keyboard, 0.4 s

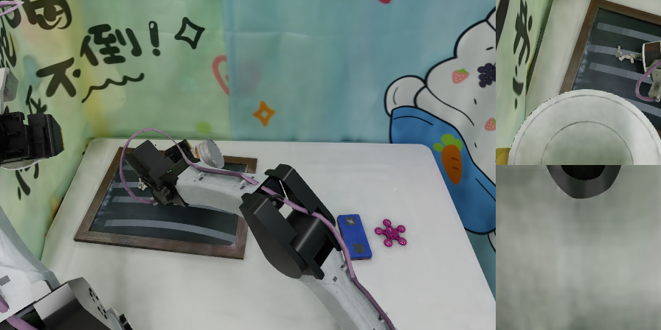R -131 632 550, 18 51 84, -49 -70 53, 75. L -344 373 359, -10 81 58, 98 -2 20, 78. Camera 726, -1 76 65, 100 1 0

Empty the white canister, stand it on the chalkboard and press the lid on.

R> a3 r6 s27 i1 l6 x41 L> x11
